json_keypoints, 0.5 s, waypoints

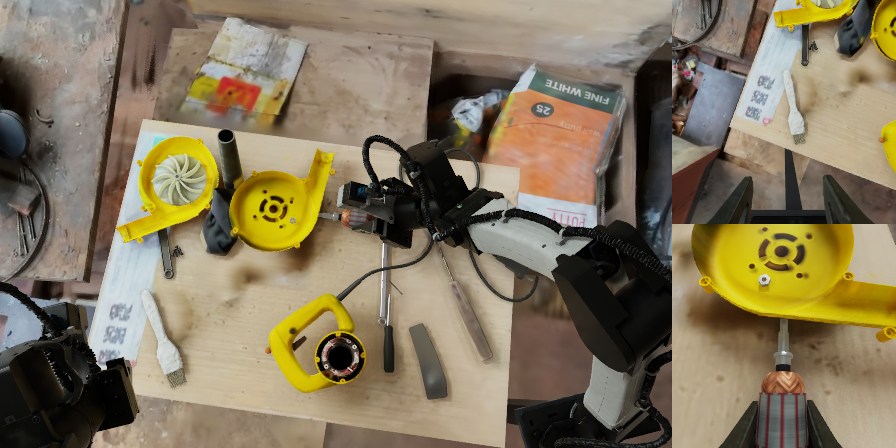R 392 -43 21, 25 68 -69, 94 -35 0, 32. L 218 332 222, 43 0 -90, 0 -100 0, 51. Camera 136 59 962, 26 -6 -96, -23 -97 0
{"right": {"points": [362.0, -125.1, 103.7, 368.2, -34.1, 21.5, 416.7, -52.2, 21.3]}, "left": {"points": [166.4, 332.3, 330.5, 217.7, 296.8, 222.1, 217.6, 367.6, 222.0]}}

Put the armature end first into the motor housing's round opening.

{"right": {"points": [351.3, -129.0, 175.7, 362.4, -69.2, 71.7, 382.0, -72.3, 74.0]}, "left": {"points": [166.6, 332.2, 330.4, 217.8, 296.8, 221.9, 217.7, 367.6, 221.8]}}
